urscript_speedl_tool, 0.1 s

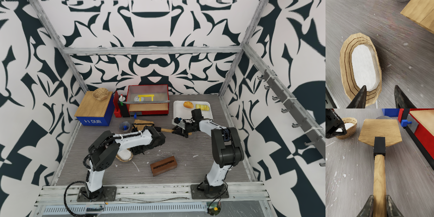R 73 795 455, -85 52 10, 12 0 99, 19. L -178 820 344, -60 78 18, 72 43 54, 41. Camera 884, 0 78 63, 100 0 0

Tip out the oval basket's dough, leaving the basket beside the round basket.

speedl(in_tool([0.000, 0.000, 0.000, 0.00, 0.00, 0.00]), a=5) # right
rq_move(255) # right
speedl(in_tool([0.004, -0.002, 0.031, 0.00, 0.02, -0.03]), a=5) # left
rq_move(138) # left
